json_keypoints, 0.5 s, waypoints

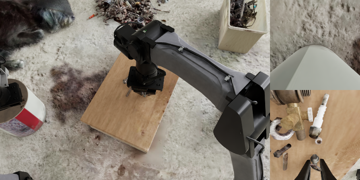R 299 -31 133, -2 -1 -100, -16 -99 1, 19. L 296 421 70, 26 9 -96, 34 -94 0, 27. Camera 2 -3 723, 46 1 -89, 0 -100 -1
{"right": {"points": [301.3, -29.8, 252.6, 302.3, -11.7, 132.4, 296.1, -49.9, 132.8]}, "left": {"points": [265.5, 410.0, 185.8, 304.2, 398.7, 70.3, 288.4, 442.7, 70.2]}}

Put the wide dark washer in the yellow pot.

{"right": {"points": [292.4, -65.4, 312.1, 306.1, -37.9, 194.9, 303.0, -71.6, 191.5]}, "left": {"points": [268.7, 409.9, 288.4, 309.9, 400.1, 173.9, 289.2, 440.5, 172.0]}}
